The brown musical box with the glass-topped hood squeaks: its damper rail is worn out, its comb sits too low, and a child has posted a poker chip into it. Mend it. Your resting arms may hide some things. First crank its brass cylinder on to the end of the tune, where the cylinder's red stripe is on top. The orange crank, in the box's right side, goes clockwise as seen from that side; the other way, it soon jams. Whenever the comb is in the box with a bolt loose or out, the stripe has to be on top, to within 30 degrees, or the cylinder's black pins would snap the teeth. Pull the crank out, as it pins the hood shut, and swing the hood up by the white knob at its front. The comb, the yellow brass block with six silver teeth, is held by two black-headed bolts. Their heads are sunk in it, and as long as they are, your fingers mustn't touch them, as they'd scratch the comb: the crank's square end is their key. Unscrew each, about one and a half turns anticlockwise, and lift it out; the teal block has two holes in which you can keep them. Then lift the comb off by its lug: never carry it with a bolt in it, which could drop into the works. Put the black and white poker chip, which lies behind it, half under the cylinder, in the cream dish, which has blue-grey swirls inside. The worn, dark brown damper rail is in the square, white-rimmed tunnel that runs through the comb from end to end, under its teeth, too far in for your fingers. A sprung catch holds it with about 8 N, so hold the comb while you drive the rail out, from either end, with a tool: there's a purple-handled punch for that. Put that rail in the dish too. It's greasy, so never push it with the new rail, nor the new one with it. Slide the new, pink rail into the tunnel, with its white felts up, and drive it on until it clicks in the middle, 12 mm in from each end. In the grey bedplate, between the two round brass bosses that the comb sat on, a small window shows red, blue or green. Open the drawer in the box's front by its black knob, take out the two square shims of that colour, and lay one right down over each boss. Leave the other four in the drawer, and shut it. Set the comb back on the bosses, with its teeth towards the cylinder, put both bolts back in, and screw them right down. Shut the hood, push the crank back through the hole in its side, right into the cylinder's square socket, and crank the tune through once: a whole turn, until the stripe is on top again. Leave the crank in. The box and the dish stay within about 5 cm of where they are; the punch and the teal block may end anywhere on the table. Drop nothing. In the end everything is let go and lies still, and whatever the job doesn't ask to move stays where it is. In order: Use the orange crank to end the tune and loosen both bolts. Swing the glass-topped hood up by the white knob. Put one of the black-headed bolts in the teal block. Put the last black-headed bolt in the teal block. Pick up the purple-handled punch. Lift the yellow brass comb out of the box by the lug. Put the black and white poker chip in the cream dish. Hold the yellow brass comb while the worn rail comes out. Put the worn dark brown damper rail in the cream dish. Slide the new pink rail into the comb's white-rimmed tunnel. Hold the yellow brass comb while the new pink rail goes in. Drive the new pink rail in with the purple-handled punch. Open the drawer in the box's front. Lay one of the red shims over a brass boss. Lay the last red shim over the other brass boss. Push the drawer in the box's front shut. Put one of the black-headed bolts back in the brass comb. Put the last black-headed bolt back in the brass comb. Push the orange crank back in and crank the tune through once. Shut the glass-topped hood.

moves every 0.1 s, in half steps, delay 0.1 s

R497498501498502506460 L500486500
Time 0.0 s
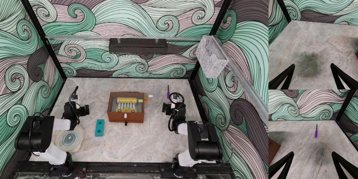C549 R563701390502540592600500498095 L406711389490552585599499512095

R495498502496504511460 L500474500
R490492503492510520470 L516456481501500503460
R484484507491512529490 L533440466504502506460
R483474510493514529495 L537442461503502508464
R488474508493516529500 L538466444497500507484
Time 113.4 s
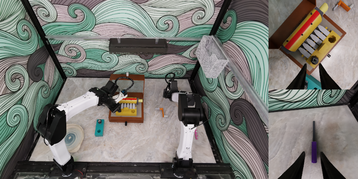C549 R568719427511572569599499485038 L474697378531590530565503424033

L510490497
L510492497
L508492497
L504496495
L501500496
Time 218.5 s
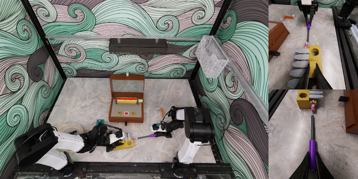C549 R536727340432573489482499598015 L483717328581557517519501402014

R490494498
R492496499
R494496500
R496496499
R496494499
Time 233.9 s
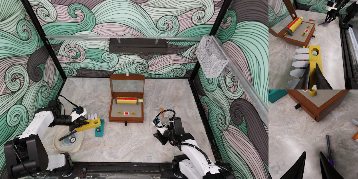C549 R530716339453577543571504570034 L433690349579556525530500405014

R451480569502570494500
R444466577510566497500
R437458578513564501500
R431458576514564501500
R431462569513560501500
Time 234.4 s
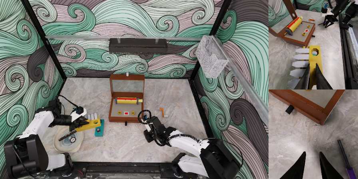C549 R516719344471585544587504549034 L433690349579556525530500405014

R430466562511558500500
R431470559509556499500
R435474549507552499500
R439480545506550496500
R448482538504548495500
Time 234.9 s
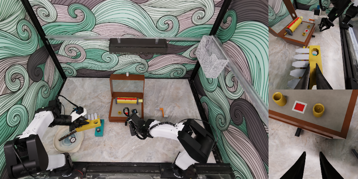C549 R498717352483586548596504526034 L433690349579556525530500405014

R456484534505544493500
R469484529505538493500
R488486523506528491500
R496492520507524492500
R499498519508520490500
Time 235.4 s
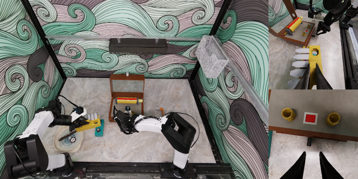C549 R488717355492588547600504509034 L433690349579556525530500405014

R493500519508518490500
R490496520509514493500
R491492522511514494500
R493492523511512494500
R491494522511512494500
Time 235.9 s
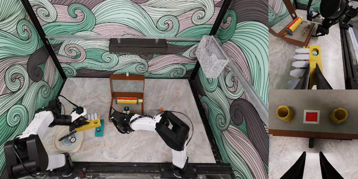C549 R486719356496589546600502503034 L433690349579556525530500405014

R494494521511512494500
R499490519511510494500
R501486518511508494500
R503484519513506494500
R503484519513506494500
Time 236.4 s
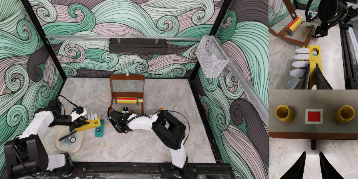C549 R484720356498589545600502500034 L433690349579556525530500405014

R503486519513504494500
R503486519513504494500
R504488517511504494500
R504490512509504495500
R503494508506502496500
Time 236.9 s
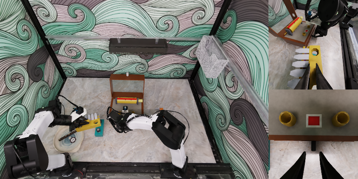C549 R484719358500587549600501499034 L433690349579556525530500405014

R504498501
hold
hold
hold
hold
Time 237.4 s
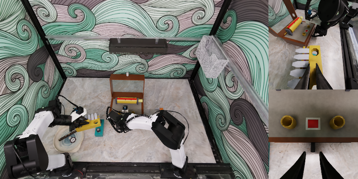C549 R485718359502586551600499498034 L433690349579556525530500405014

R501512503
R502522505
R502524505
R500526504
R500524504
R500524506
R499524508
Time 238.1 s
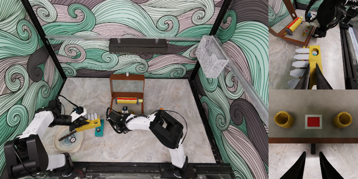C549 R484722359502586550600499498034 L433690349579556525530500405014

R499524508
R501522509
R503516508
R504512506
R504510506
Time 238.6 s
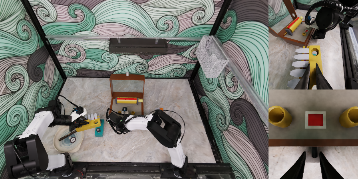C549 R484724360502586551600499498034 L433690349579556525530500405014

R505510504
R505510504
R507510505
R506508502
R502506501
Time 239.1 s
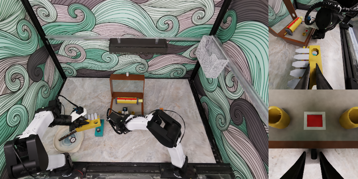C549 R485725360502586551600499498034 L433690349579556525530500405014

hold
R496502499
hold
hold
hold
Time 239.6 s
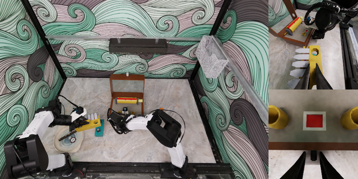C549 R484725360501586550600500499034 L433690349579556525530500405014

hold
R501500498500502500475
R501500498500502500475
R502500501500502500486
R496498500499500502495
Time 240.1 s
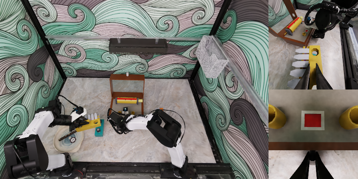C549 R485725360502586550600499499014 L433690349579556525530500405014

R496498500499500502495
R496498500499500502495
R495498496499500502504
R495498491
R495500474
R495500459
R499500437
R498500419
R498500409
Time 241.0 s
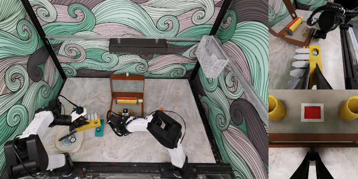C549 R485725355502586551600499498014 L433690349579556525530500405014

R498500409
R498500435
R498500441
R498500445
R499500439
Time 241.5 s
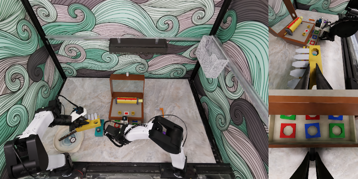C549 R484725343503586552600498498014 L433690349579556525530500405014

R500500452
R499500459
R499500465
R500500463
R500500463
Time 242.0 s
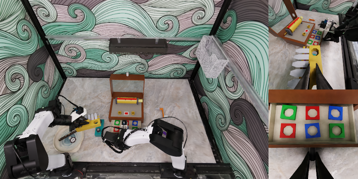C549 R484725337503586552600498498014 L433690349579556525530500405014

R501500466
R500500468
R500500468
R500500472
R500500478
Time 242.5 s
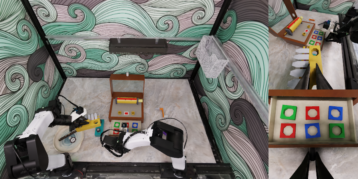C549 R484725333503586552600498498014 L433690349579556525530500405014

R500500483
R500500485
R501500486
R501500486
R501500487
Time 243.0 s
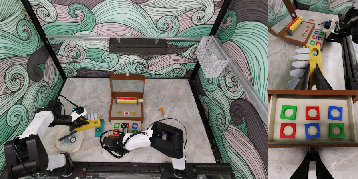C549 R484725332503585552600498498014 L433690349579556525530500405014

R501498492
hold
hold
hold
hold
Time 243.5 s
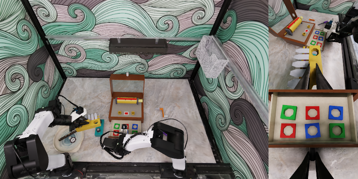C549 R484725331502586551600499498014 L433690349579556525530500405014

hold
hold
R502498501498500499517
R502498501498500499517
R502496505501500498512
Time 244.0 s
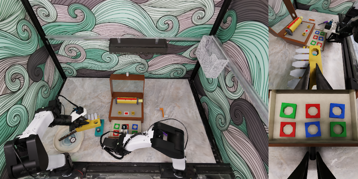C549 R484726329501588548600500498030 L433690349579556525530500405014

R503494510
R503494510505500498500
R501494509507500499500
R499494508507500499500
R499494508
R500484506
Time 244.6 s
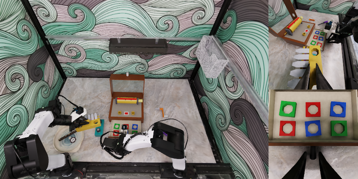C549 R484726330501587549600500498030 L433690349579556525530500405014

R498474506
R497448507
R494422510
R494426536500498504516
R501444563497498501516
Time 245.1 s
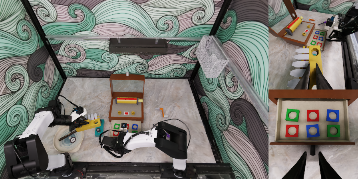C549 R483716333500586551600501498042 L433690349579556525530500405014

R509472568497498497509
R505492569493496495500
R495504561493492497500
R488510558492492499500
R487518553492492499500
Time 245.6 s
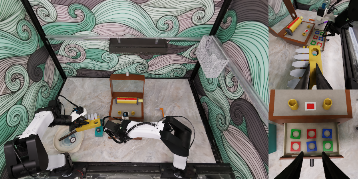C549 R486712346503586550600499496046 L433690349579556525530500405014

R483520532493492501500
R480522524494492504500
R478524522494494504500
R480526524494494504500
R480526524496496505500
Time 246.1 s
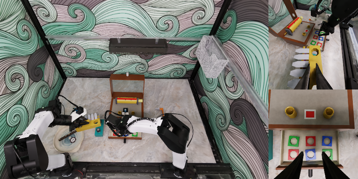C549 R486714352504587549600497498046 L433690349579556525530500405014

R480522522495496507500
R478520522497496507500
R479522520495496507500
R479522520495498507500
R480520513495498507500
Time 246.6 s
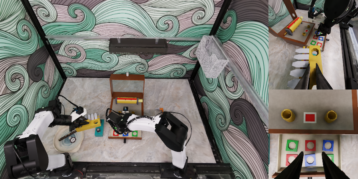C549 R487716355503588548600497499046 L433690349579556525530500405014

R478514511497498507500
R480512507497498507500
R481512505498498506500
R483512506496498505500
R483512506496498505500
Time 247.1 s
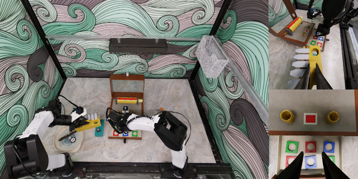C549 R486717355503588548600497499046 L433690349579556525530500405014

R485512505498498506500
R490508503
R494504500
hold
R503504499
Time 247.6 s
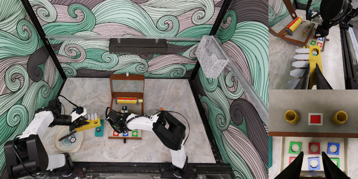C549 R483718356500588548600501500046 L433690349579556525530500405014

R505504498
R505502498
R505502498
R505502498
R505502498
R505502498
R504502500
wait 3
R504506501
R506512502
R505520504
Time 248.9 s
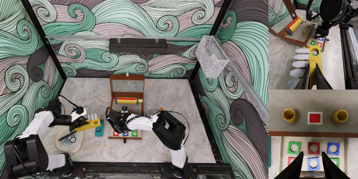C549 R485719356501588547600499500046 L433690349579556525530500405014

R500522504
R498522506
R496520505
R493518506
R491518505
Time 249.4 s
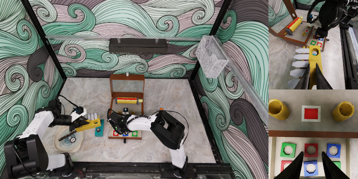C549 R486723356501588547600499500046 L433690349579556525530500405014

R491520505
R494514504
R494508504
R496506500
R496506500
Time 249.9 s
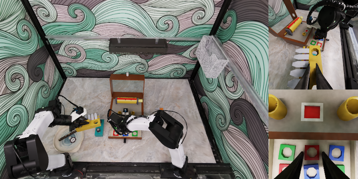C549 R485724357501588547600500500046 L433690349579556525530500405014

R496506500
R496506500
R498506499
R498506499
R499506497
R499506497
